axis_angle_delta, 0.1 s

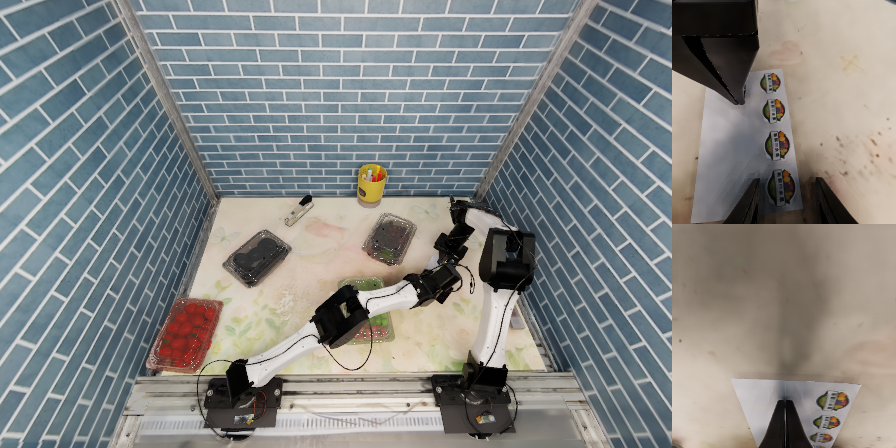R 408 -330 15, -9 18 -98, -63 -77 -8, 0. L 321 -301 15, 53 -52 -67, -71 -71 0, 36. Camera -123 68 874, 63 -2 -77, -1 -100 1

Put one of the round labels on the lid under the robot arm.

right position: 0.3 0.4 -0.9; rotation: 0.08 -0.95 0.30 1.7
left position: 0.1 0.2 -1.0; rotation: 0.95 0.28 0.15 0.1; gripper: 3.2
